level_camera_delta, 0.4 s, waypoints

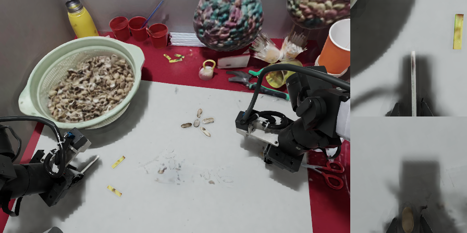R 198 537 186, -15 99 7, 50 1 87, 23. L -254 536 148, 28 90 33, 75 1 -66, 21. Camera 551, -4 88 48, 100 4 0

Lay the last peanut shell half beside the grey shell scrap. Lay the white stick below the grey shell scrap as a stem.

R500502499499500500483 L501502496496500500479
